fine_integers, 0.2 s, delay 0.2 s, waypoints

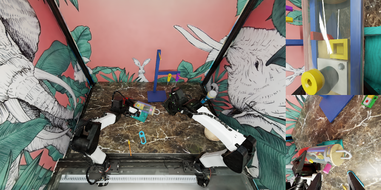R 318 -89 235, 52 35 -78, -49 -63 -61, 40. L 399 113 128, 60 -66 -45, -45 19 -87, 71. Camera -106 52 886, 62 0 -78, 0 -100 0
31835,-8884,23506,-23718,9038,-5201,3957,39919,11272,12763,-11222,21913,-14576,7079

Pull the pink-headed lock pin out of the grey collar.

29991,-5012,26135,-23262,11561,-2722,3831,41260,10935,15829,-9571,19725,-15917,3018
